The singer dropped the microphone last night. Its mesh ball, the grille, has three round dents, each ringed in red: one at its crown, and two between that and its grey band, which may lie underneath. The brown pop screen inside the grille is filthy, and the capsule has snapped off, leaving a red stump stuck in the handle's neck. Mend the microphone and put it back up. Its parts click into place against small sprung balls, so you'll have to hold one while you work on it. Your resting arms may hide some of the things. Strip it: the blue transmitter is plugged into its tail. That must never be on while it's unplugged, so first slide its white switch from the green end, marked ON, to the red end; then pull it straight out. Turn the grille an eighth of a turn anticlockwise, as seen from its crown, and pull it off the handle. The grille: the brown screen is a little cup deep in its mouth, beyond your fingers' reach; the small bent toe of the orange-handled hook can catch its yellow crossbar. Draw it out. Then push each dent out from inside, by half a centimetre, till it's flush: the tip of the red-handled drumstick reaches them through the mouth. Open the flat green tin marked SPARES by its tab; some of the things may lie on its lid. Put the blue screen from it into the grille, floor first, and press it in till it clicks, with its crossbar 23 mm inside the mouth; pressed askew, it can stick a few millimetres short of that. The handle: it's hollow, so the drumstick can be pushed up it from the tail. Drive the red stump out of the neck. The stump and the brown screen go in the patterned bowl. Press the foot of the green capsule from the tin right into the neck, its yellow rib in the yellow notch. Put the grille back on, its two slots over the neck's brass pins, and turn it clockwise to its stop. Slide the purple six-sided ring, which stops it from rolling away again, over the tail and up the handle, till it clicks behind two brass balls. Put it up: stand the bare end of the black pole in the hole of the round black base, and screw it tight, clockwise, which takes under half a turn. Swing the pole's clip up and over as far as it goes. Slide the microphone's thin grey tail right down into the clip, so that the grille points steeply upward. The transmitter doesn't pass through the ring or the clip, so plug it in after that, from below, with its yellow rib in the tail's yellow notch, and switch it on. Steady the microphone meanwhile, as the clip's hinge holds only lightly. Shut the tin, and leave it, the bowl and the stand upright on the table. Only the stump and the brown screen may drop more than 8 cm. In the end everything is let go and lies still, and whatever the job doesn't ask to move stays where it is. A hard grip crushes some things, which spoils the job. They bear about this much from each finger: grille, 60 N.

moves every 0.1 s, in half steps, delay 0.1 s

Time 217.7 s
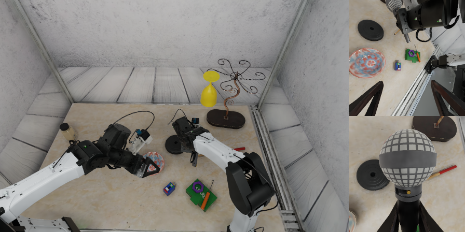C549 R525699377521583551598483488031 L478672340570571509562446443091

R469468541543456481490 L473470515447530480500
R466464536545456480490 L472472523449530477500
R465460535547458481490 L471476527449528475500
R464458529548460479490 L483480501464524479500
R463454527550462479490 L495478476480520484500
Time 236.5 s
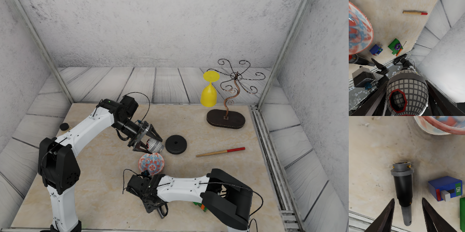C549 R481718321493597521588496547054 L483672358579553469561429535064

R534404506529536515494
R548418508531544513492
R557430511535548510495
R561440512535550510493
R565442513536552513500
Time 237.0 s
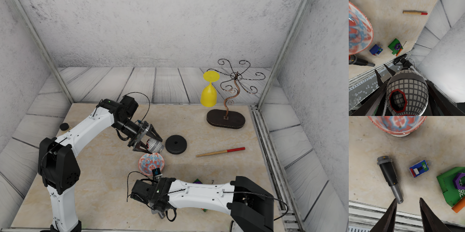C549 R492708318499595532596492526044 L483672358579553469561429535064

R571446513536552513495
R575448514538552513500
R547456516531538513500
R550462515531536513500
R554464514531536513500
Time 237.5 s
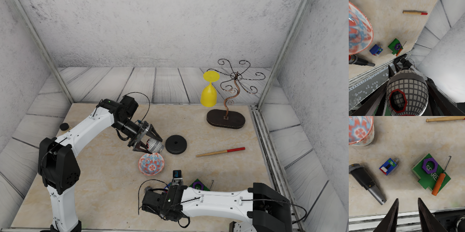C549 R508704317512589543599488497038 L483672358579553469561429535064

R547466512529530515500
R550466513529532515500
R548470514529532515500
R546474514528530512500
R540476514528524512500
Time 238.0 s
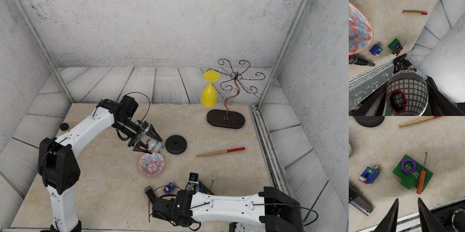C549 R520704316522585548596488476038 L483672358579553469561429535064

R530476513526520512500
R525476514523516513500
R517476513521512513500
R513476514519510512500
R508478515517508511500
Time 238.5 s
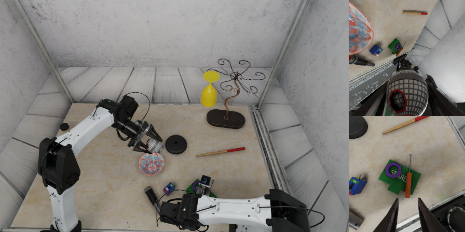C549 R529704315529581551592490463038 L483672358579553469561429535064

R506478514517506511500
R506480514517504511500
R508480515517504511500
R502478515516502511500
R495478515516502511500
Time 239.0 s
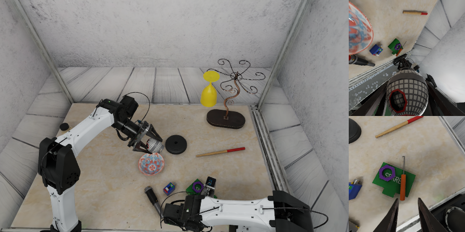C549 R533704314531580551591491458038 L483672358579553469561429535064

R491478516516500511500
R489478517514498510500
R489478517514498510500
R487478517514496510500
R488482513512496508500
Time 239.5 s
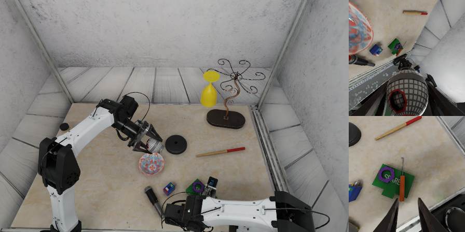C549 R533703315531579553590493457038 L483672358579553469561429535064

R489486509508498507500
R490492505505498506500
R491494504
R491496502
R491498502
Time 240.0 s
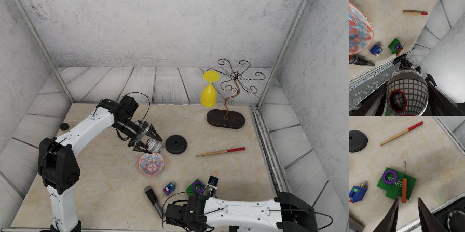C549 R533702316529577557591497458038 L483672358579553469561429535064

R494500500
R496500501
hold
hold
hold
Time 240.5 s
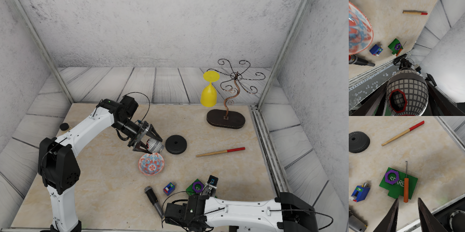C549 R532701317527577557591499458038 L483672358579553469561429535064

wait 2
R487502509497486497500
R474500517495470494500
R462500522493458494500
R457498525493450494500
R455500524494446492505
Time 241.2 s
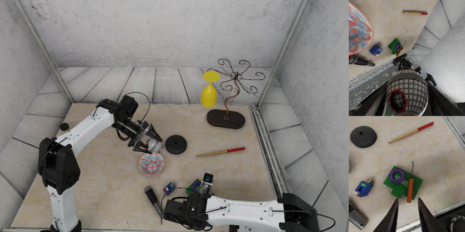C549 R528701319521578558595496470038 L483672358579553469561429535064

R456502522494442492505
R459506519492442491505
R462512516490440491500
R463514512490440491500
R464514508490438491500
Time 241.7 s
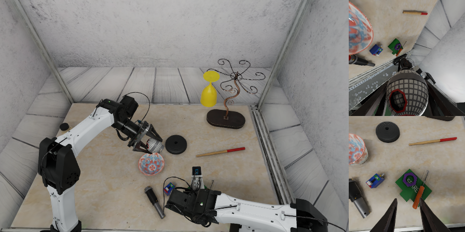C549 R522699324504580560599491505044 L483672358579553469561429535064

R463514506490438493500
R463512506490438493500
R466512502489438495506
R466512501489436495506
R468512497488436497505
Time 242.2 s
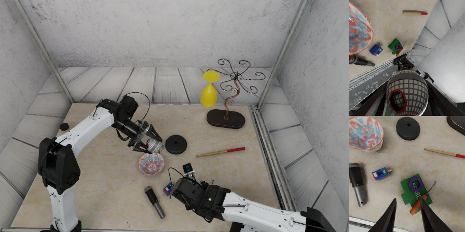C549 R519700326492582556593486534048 L483672358579553469561429535064

R468510497490434497500
R469510493490434499500
R471510492490434499500
R474508490489434501500
R476506489491434502500
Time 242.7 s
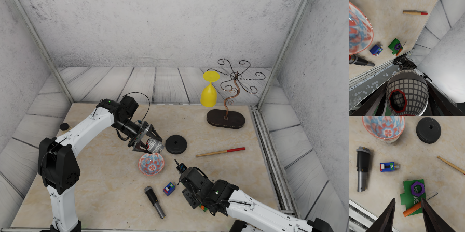C549 R518700327480587546576484563051 L483672358579553469561429535064

R477502487491432504505
R478500483491432504505
R480496482491432504500
R483494480491432504500
R487494480491432504500
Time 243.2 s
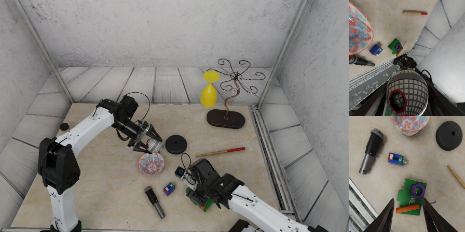C549 R519701327471590532551486585056 L483672358579553469561429535064

R490494478491432504500
R495494474490432505500
R498494472490432505500
R503494470488432505500
R503496468488432505500
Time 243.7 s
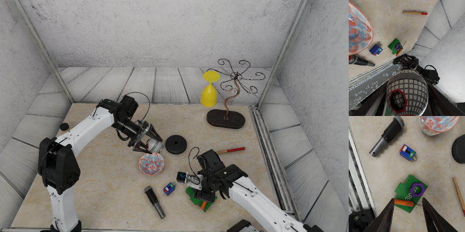C549 R523701325466593515515490598056 L483672358579553469561429535064

R508496465488434505500
R513496462488434507500
R516494461488438507500
R513494462488442507500
R509494463487450509500
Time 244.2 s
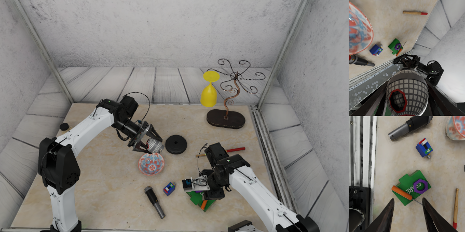C549 R528700323468595501484494599056 L483672358579553469561429535064

R504494466489460509500
R503494470489468509500
R500494473489472509500
R501496475489474509500
R503496476489476509500
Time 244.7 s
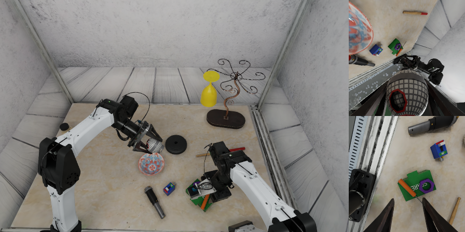C549 R532700320470595491463497593056 L483672358579553469561429535064

R500496477489482509500
R495496482489488509500
R490496485491492510500
R489498486491496510500
R489498486491498510500
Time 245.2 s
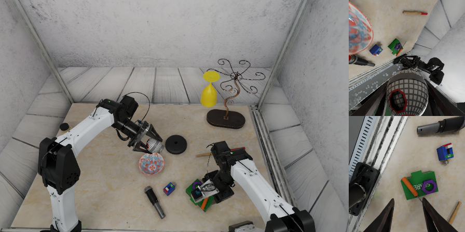C549 R534700319471595487454498589056 L483672358579553469561429535064

R489498486491500510500
R487498488491500508500
R490498491494500507500
R493498494494500505500
R497500497
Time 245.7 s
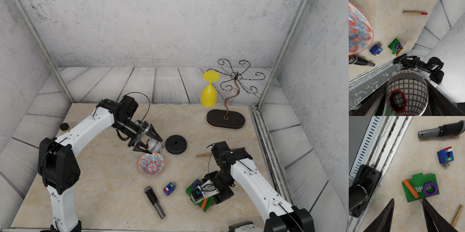C549 R533700317468594484454500589056 L483672358579553469561429535064

hold
hold
hold
hold
R500500500496512491500
R500500500491524481500
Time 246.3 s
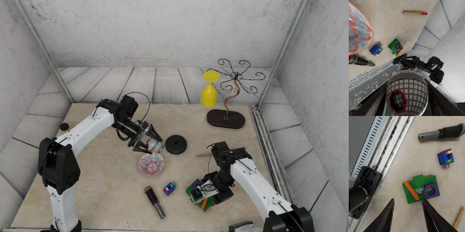C549 R532700317467593483454500589056 L483672358579553469561429535064

R500500500489536472500
R504502501489544466500
R508504500490548464496
R512506503490552462500
R513506504492552462500
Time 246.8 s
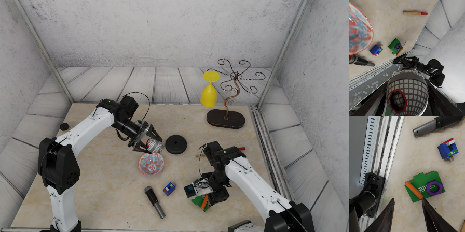C549 R531699316476595481472512595054 L483672358579553469561429535064

R513504506497554462500
R511502505501554463500
R511502505503554461500
R510504507505554462495
R512504508507556462495
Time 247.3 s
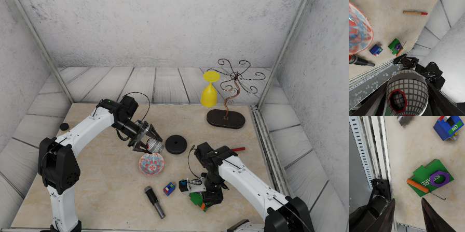C549 R531700316490598482502518598052 L483672358579553469561429535064

R512502510510556465495
R511500512514556467500
R509500511518556468500
R509500513520556468500
R509500513524556469500
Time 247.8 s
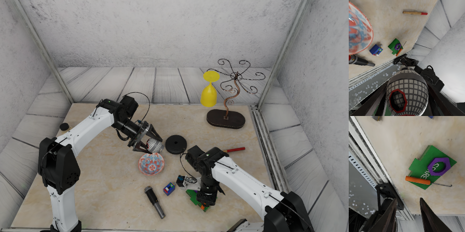C549 R531700315505599487537511592046 L483672358579553469561429535064

R508500515525556472500
R508500515529554473495
R508498515530554475495
R508498517532554476500
R508500517533554479500
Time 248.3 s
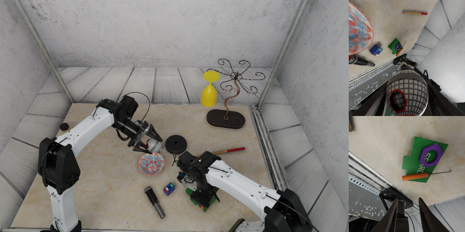C549 R531700315515599493560496580042 L483672358579553469561429535064

R508500517537554480500
R507498519539554482500
R509500517542554485500
R509500517541554487500
R509502517543552488500
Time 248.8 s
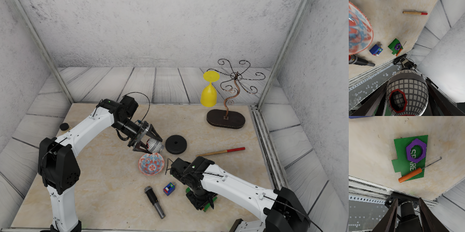C549 R530700315523597503580479557042 L483672358579553469561429535064

R511502518545552490500
R511502518548550493500
R511502520549550496500
R506500521551548498500
R506498523553548503500
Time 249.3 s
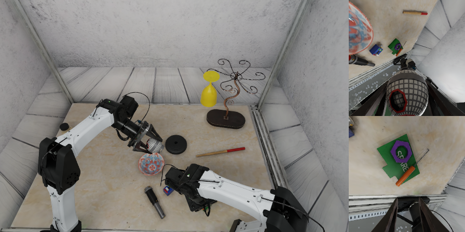C549 R531701315531594514590467528042 L483672358579553469561429535064

R504498522555546506500
R506498523556546508500
R503494524557544513500
R503494526558544515500
R501492525557544519500
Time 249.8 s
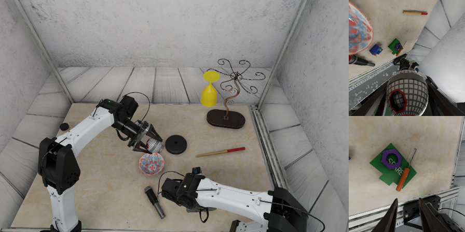C549 R531701315534590528594467493042 L483672358579553469561429535064

R501492525556542521500
R501492525558540523500
R501492525557538525500
R501490525557538527500
R499490525558538530500
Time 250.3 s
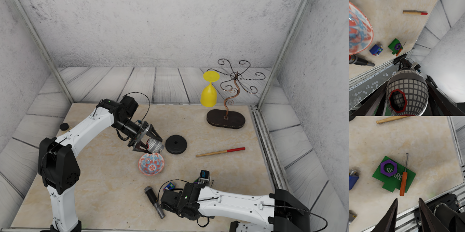C549 R531702315532586540593480468042 L483672358579553469561429535064

R499488525548528522500
R499488525535518515500
R499488525526510510500
R500490521523504507500
R501490519520502504500
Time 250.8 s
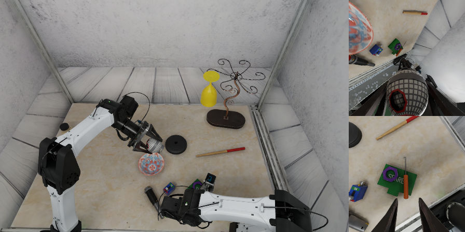C549 R530701316531582548588493454042 L483672358579553469561429535064

R503490520520502504500
R501490517516500501500
R500492513513498500500
R500494508506498500500
R501498504
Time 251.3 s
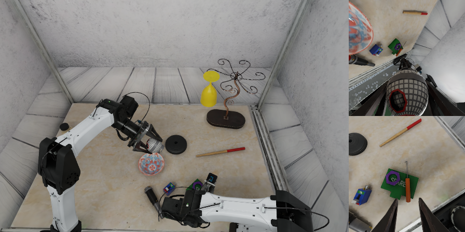C549 R531700318530579554588499453042 L483672358579553469561429535064

hold
hold
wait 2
R502502499488492490500
R502502499478482483500
R503502497467476478500
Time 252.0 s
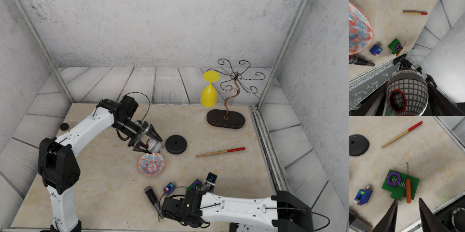C549 R531700319531578554589496455042 L483672358579553469561429535064

R500500494461470476500
R494500492457466477500
R495500488455462476500
R495502488452462478500
R496502486452460480500
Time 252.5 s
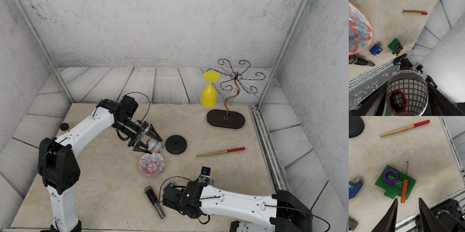C549 R532700320533583545593478472042 L483672358579553469561429535064

R496502486451458483504
R496502486452458486500
R494502486451456488500
R491502487453456490500
R491500487452454494500
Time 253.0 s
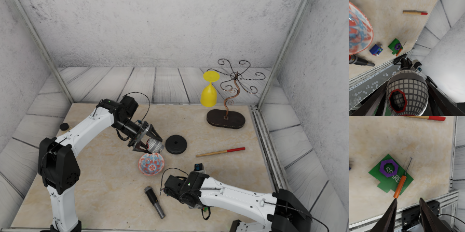C549 R533700319534589531593464500045 L483672358579553469561429535064

R489500486453454497500
R489500486454452499505
R487500488456452502505
R487500488457452506500
R486498490456452508500
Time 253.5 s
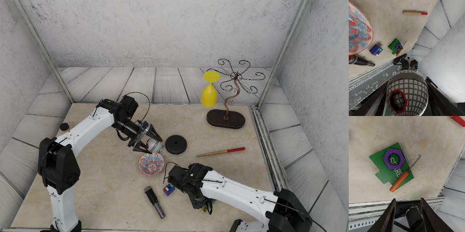C549 R534700319532593518588464532049 L483672358579553469561429535064

R485498487457450510500
R483498489459448513500
R483498489462448516505
R483498489463448518505
R482498491465446521505
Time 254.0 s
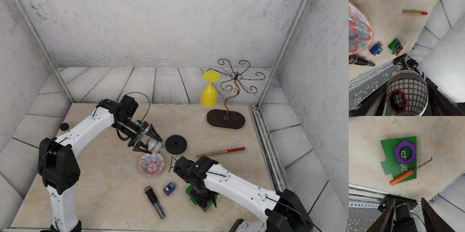C549 R534701318526596506576476561053 L483672358579553469561429535064

R480496490466446523500
R479494492469446526500
R478492491471446527500
R478492491475446530500
R475490493476446533500
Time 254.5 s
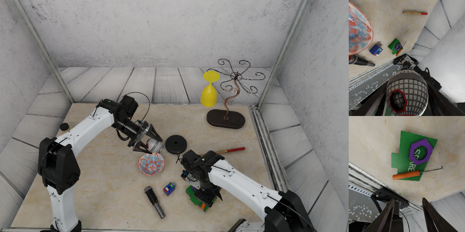C549 R535701318518598496556493583056 L483672358579553469561429535064

R477490493479446536500
R475490493481446536500
R475488493484446539500
R473490492486444540500
R475490493490446543500
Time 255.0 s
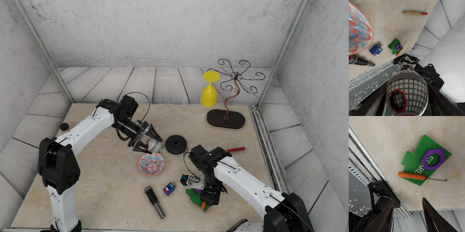C549 R536701318507599489529509595056 L483672358579553469561429535064

R473490492491446543500
R475492493493446544500
R473494492493446544500
R473496492498446543500
R473494492502446544500
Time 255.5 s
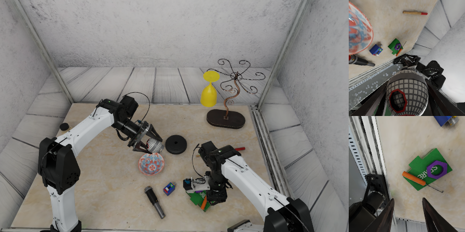C549 R536700318493599485498515599056 L483672358579553469561429535064

R473494492505446545500
R473492494507448548500
R473492494509448546500
R470490495511448547500
R470490495508462538500
